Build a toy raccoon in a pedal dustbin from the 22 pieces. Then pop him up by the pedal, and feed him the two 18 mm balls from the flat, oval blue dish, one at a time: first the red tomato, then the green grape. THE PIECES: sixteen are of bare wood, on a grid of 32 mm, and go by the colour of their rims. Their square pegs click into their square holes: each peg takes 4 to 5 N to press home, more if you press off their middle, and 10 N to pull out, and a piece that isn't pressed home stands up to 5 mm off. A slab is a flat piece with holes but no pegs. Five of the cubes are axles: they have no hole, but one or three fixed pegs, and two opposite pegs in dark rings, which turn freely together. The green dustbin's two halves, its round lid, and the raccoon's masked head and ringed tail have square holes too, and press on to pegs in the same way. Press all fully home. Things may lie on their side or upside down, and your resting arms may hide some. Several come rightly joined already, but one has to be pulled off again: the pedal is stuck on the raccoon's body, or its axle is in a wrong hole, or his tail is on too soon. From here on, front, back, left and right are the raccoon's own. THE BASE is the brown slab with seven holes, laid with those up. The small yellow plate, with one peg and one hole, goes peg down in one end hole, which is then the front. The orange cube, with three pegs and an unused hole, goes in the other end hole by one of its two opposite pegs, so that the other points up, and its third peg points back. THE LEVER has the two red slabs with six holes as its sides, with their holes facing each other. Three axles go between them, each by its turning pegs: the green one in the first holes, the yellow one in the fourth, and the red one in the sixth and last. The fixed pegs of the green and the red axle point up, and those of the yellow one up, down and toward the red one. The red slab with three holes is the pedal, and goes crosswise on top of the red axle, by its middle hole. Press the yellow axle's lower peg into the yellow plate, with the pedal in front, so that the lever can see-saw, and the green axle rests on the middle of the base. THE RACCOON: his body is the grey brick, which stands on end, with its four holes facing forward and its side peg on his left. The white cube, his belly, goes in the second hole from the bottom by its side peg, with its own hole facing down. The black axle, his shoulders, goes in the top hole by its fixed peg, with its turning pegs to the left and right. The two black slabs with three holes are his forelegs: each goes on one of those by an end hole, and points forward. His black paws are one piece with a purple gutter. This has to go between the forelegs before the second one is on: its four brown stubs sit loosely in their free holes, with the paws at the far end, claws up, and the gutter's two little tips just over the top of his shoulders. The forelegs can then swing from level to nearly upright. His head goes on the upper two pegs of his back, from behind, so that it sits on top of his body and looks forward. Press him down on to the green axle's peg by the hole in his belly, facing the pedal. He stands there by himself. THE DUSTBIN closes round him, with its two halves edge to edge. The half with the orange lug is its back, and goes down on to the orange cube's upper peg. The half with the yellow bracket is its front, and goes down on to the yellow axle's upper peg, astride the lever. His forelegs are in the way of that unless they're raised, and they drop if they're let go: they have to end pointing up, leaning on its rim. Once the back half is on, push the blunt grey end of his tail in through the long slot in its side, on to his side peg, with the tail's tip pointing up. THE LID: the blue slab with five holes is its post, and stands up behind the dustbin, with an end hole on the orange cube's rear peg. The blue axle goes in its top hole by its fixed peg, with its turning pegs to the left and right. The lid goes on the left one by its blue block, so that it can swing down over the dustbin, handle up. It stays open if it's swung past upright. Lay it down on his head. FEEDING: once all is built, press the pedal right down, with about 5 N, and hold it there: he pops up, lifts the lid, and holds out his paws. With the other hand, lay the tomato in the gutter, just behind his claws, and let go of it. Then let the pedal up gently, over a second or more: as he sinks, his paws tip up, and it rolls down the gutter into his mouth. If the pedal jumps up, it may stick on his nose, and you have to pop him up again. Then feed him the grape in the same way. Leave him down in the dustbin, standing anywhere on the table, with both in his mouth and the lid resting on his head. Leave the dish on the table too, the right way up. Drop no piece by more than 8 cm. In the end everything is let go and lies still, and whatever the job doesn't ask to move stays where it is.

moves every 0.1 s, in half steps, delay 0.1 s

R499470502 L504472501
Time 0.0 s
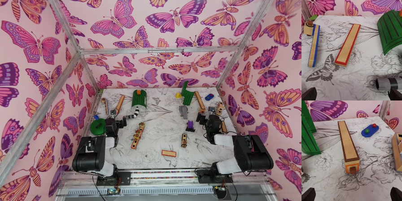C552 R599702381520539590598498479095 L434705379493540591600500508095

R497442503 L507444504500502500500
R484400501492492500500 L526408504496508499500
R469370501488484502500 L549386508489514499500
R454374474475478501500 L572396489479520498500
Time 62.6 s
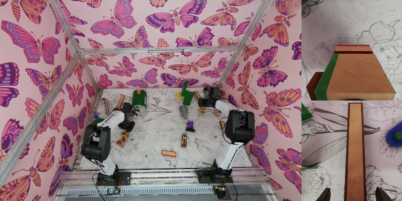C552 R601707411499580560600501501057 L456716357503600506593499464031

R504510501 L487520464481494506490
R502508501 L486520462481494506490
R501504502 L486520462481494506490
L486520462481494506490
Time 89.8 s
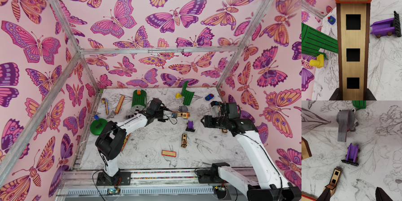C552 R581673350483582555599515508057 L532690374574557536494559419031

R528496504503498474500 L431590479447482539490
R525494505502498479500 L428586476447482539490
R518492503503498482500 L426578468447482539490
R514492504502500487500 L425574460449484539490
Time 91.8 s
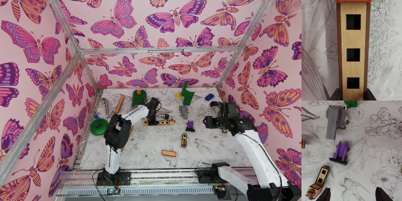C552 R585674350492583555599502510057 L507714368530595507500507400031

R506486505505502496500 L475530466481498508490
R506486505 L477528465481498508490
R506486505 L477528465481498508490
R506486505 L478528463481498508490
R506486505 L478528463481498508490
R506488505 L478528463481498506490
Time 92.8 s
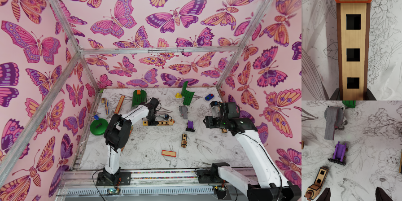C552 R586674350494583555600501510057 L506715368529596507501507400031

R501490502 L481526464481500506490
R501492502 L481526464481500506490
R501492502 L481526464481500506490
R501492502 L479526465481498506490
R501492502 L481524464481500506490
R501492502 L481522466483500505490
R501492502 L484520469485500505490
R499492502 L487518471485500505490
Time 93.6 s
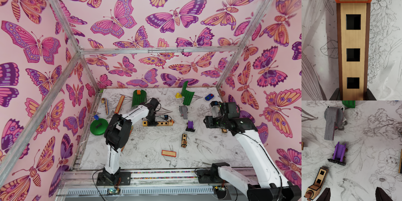C552 R586673350494583555600501510057 L506716368528596505501505400031

R499494502 L487518471485500505490
L487518471485500505490
L487516472487500504490
L487516472486500502490
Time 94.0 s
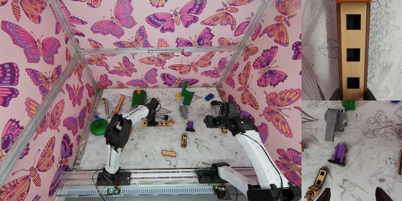C552 R586672351494582556600500509057 L505716367527596504501504400031

L489514476488500502490
L491514478488500502490
L491512478490500501490
L492512480490500501490
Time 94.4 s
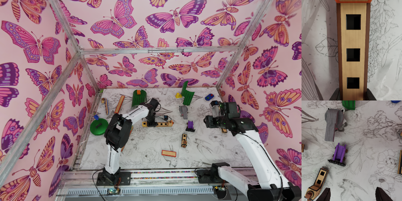C552 R586672351494582556600500510057 L505717367526596503501503400031

L492510480490500501490
L494508481490500501490
L494508481490500501490
L494508481490500501490
L495508483492500500490
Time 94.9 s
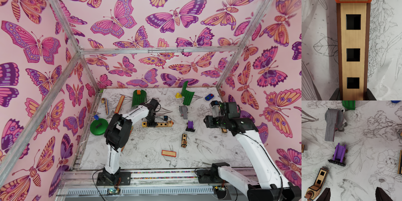C552 R586672351494582556600500510057 L504717366526597503501503400031

L495508483492500500490
L495508485492500500490
L495508485492500500490
L495508485492500500490
L495508485494500500490
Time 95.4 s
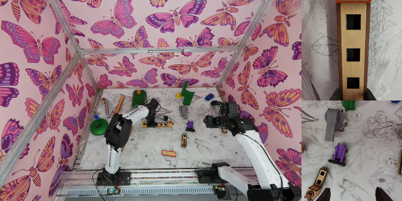C552 R586672351494582556600500510057 L504717366526597502501502400031

L496506487494500500490
L496506489494500500490
L499502490
L500502492
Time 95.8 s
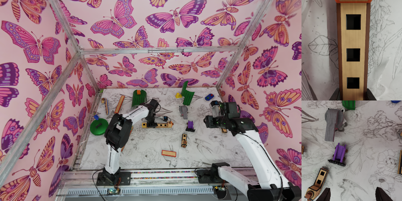C552 R586672351494582556600500510057 L504718365525597501501500400031

L498502492
L498502492
L498502494
L498502494
L498502494
L500502494
L500502494
L500502494
L498502494
L499502496
L500508494
L502512493498502501490
L504514493
L504518493
L503520495
L503516495
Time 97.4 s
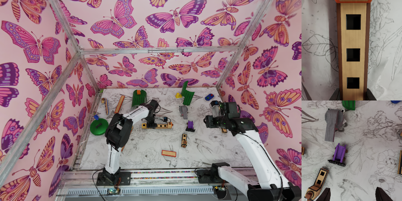C552 R586672351494582557600500510057 L504719364525597499501499400031

L505516496
L506518498
L506516498
L506518498
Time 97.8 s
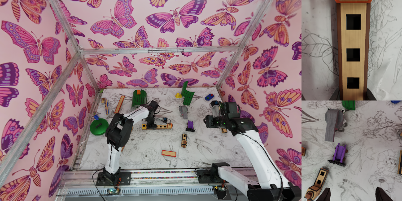C552 R586672351494582557600500510057 L504722364525597499501499400031

L503522495
L500500500
hold
L500498500
hold
L500498500500500500522
L500498500500500500522
L500500500500500500520
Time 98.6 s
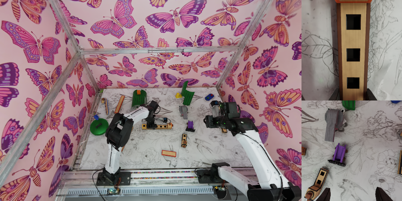C552 R586672351494582556600500510057 L504722364525597499501499400041

hold
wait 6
L489474505500498500506
L478450511499496498506
L459430529499484498500
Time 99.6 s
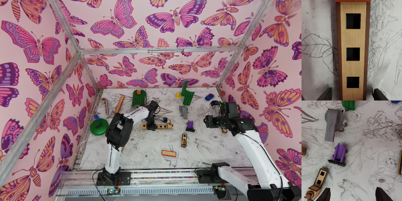C552 R586672351494582556600500510057 L503721364525597498501498400055

L446414548501474498500
L438422557502464499500
L436436557502460499500
L452456540501468502500
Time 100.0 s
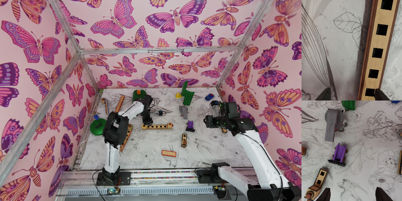C552 R586672351494582556600500510057 L495714373526597501515497401057

L449468539501466502500
L444474544501462504500
L450480540501466504500
L439484546500464506500
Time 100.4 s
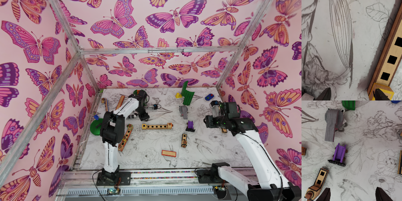C552 R586672351494582556600500510057 L487709380526596506533497406057

L435492547498462507500
L445498540498468507500
L436498538498464507500
L431494540498460507500
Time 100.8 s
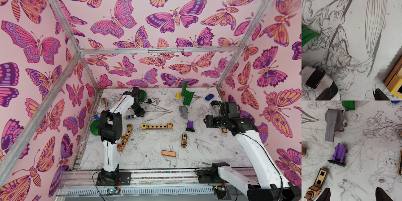C552 R586672351494582556600500510057 L478708387524597510549497413057

L440492535500466506500
L431492540500462506500
L428494537499462504500
L437496532499466504500
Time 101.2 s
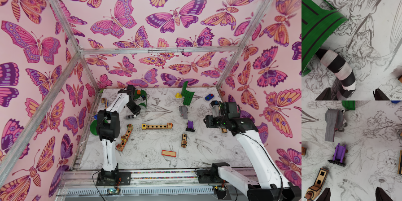C552 R586672351494582556600500510057 L468707393521597513564496423057

L428496530499464504500
L424494532500462506500
L433494529500466506500
L427494529500464506500
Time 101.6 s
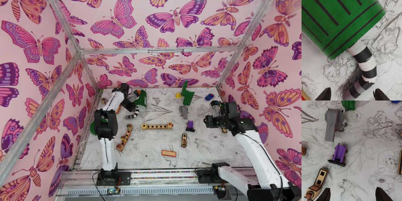C552 R586672351494582556600500510057 L458706398519597517577496436057

L420494526498462507500
L435496520499468504500
L431496519500466506500
L427498516499466504500
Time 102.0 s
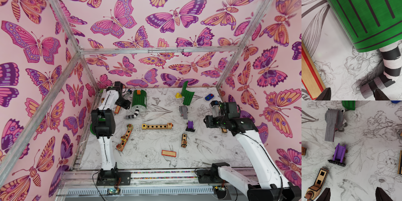C552 R586672351494582556600500510057 L448706402516597519586496449057

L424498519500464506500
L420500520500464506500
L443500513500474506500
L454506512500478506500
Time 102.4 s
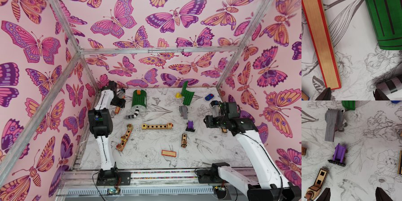C552 R586672351494582556600500510057 L436706404512597522594496466057

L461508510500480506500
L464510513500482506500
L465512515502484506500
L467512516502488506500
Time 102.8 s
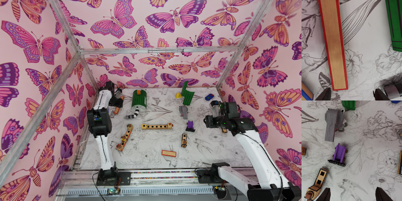C552 R586672351494582556600500510057 L432708405510597521597496475057

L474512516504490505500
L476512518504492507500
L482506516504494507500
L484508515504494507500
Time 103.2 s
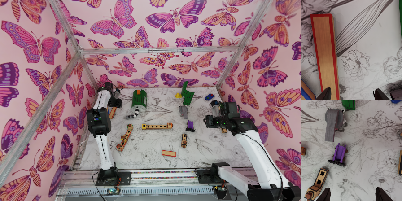C552 R586672351494582556600500510057 L429710405509597521598495479057

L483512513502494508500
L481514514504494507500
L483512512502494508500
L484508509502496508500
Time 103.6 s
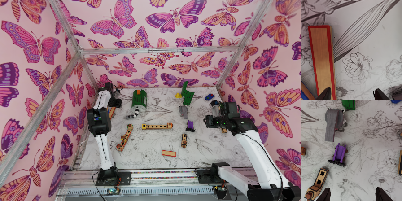C552 R586672351494582556600500510057 L428711407509597522598496480057

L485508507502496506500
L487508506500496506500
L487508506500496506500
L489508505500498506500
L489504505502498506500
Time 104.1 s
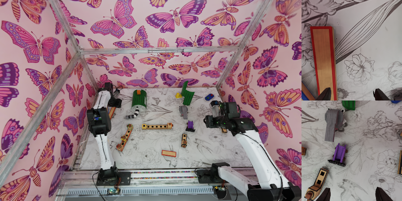C552 R586672351494582556600500510057 L428711407508597522598496481057

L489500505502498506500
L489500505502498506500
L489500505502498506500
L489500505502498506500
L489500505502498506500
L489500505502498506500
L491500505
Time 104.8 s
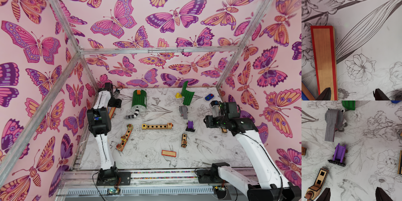C552 R586672351494582556600500510057 L428712407507597522598497481057

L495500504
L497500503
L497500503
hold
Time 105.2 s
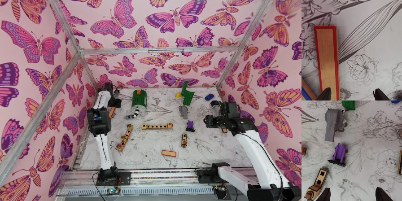C552 R586672351494582556600500510057 L427712407506597522598498481057

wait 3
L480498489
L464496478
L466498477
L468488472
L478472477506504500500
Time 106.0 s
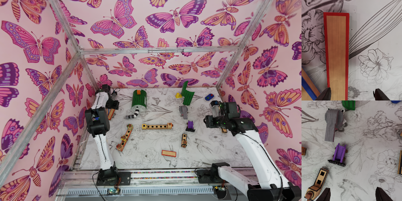C552 R586672351494582556600500510057 L422715405505598520599498485057

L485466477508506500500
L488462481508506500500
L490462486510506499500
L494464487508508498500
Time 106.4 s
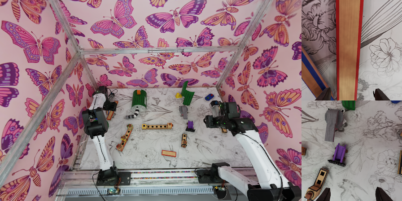C552 R586672351494582556600500510057 L417715401504598519599498486057

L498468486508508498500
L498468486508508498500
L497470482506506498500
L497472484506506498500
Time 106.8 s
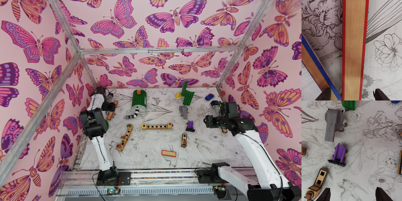C552 R586672351494582556600500510057 L415715400505598521599498485057

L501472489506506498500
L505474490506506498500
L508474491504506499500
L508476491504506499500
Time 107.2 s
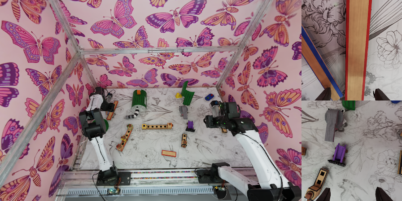C552 R586672351494582556600500510057 L414714399505598521599498485057

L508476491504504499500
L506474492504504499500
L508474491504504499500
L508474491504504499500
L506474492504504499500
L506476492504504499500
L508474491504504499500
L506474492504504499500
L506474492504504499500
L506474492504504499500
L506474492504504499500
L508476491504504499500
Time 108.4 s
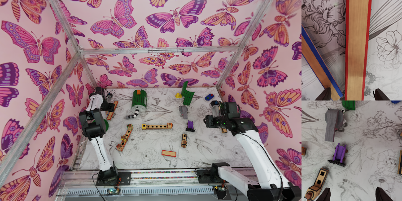C552 R586672351494582556600500510057 L414714399505598521599498485057

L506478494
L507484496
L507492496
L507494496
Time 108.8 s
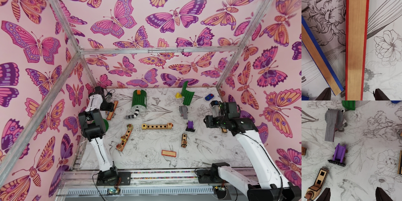C552 R586672351494582556600500510057 L414712398505597523599499484057

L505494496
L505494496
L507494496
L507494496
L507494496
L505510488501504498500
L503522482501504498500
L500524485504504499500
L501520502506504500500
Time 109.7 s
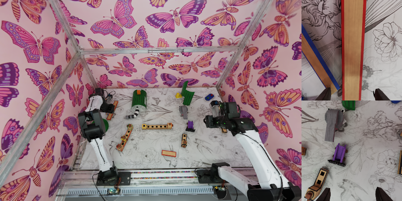C552 R586672351494582556600500510057 L414714396506597522599498483057

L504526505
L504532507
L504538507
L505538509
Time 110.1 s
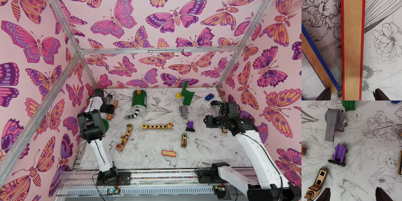C552 R586672351494582556600500510057 L415714396506597524598498483057

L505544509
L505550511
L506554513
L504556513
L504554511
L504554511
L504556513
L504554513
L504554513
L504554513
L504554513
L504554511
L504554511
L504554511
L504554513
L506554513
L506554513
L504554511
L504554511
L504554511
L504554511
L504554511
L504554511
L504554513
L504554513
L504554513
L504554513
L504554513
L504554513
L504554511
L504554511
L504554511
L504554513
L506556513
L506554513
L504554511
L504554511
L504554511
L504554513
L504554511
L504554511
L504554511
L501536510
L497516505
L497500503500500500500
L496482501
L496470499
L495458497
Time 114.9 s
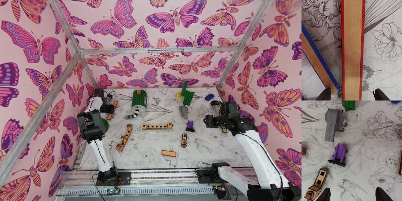C552 R586672351494582556600500510057 L414714396506597524599498483057

L496464501
L501472502
L501480502
L501482504
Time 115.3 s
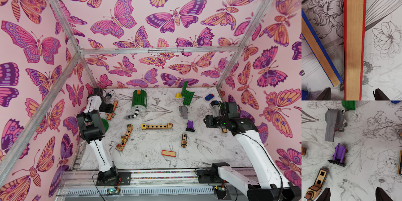C552 R586672351494582556600500510057 L414711395506597524599498483057

L500482506
L500482506
L500482506
L500482508
L500482508
L500482508
L500482508
L500482508
L500482506
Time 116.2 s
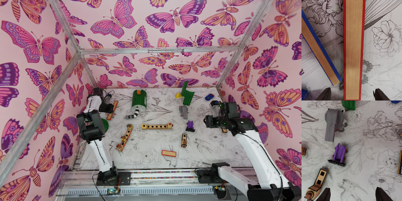C552 R586672351494582556600500510057 L414711395506597523599498483057

L500486506
L501492502
hold
hold
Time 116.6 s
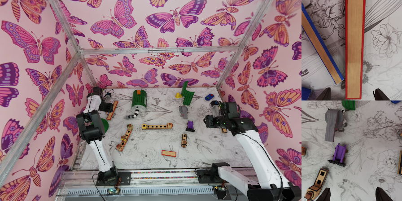C552 R586672351494582556600500510057 L414709396506597525599498483057

hold
L500504487500500500491
L499506477500500500491
L498510471500500500494
L496514474
